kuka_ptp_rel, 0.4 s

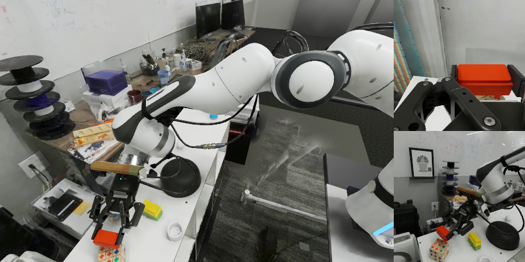R joints 0 69 23 -67 52 113 56, 646 399 118, -25 90 -36, 97 25 -4, 64. Camera 356 477 633, 33 -70 -63, -90 -43 0

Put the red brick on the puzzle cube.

PTP_REL {A1 0.27, A2 2.44, A3 1.02, A4 2.31, A5 0.42, A6 -0.26, A7 -1.99}
GRIP(48.1)
